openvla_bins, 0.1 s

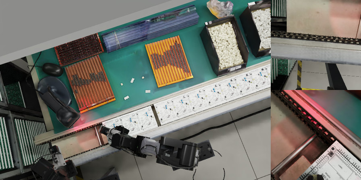R -125 208 1314, -66 -17 74, 42 -89 17, 6. L -301 340 1191, -7 4 100, 91 -41 8, 30. Camera 1337, 0 -19 -98

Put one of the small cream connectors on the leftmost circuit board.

129 128 128 128 128 128 4 128 128 128 128 128 128 83
